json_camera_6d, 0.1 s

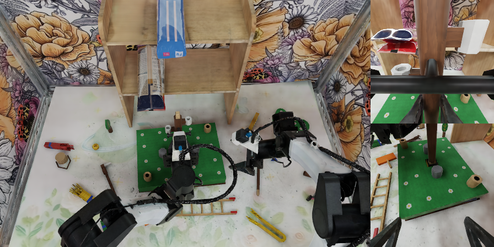R 160 99 916, -82 18 54, 15 -84 52, 93. L -20 40 863, -9 -85 53, 100 -8 5, 22. Camera 926, 1 -53 -85
{"right": {"position": [0.160, 0.099, 0.916], "rotation": [-0.545, -0.508, -0.667, 0.155, -0.843, 0.516], "gripper": 0.093}, "left": {"position": [-0.020, 0.040, 0.863], "rotation": [-0.003, -0.527, -0.850, 0.996, -0.081, 0.047], "gripper": 0.022}}

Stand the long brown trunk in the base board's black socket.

{"right": {"position": [0.160, 0.099, 0.916], "rotation": [-0.544, -0.510, -0.667, 0.155, -0.842, 0.517], "gripper": 0.093}, "left": {"position": [-0.020, 0.040, 0.863], "rotation": [-0.003, -0.526, -0.850, 0.996, -0.081, 0.047], "gripper": 0.012}}
